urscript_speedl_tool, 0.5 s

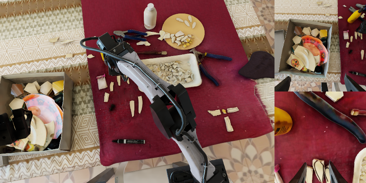R -74 720 327, -3 97 26, 100 1 9, 38. L -320 428 66, -11 87 48, 98 2 19, 92. Camera 743, -1 95 30, 100 1 0

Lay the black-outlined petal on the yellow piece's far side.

speedl(in_tool([-0.007, 0.003, 0.017, -0.02, -0.03, -0.01]), a=5) # right
rq_move(154) # right
speedl(in_tool([0.000, 0.000, 0.000, 0.00, 0.00, 0.00]), a=5) # left
rq_move(0) # left
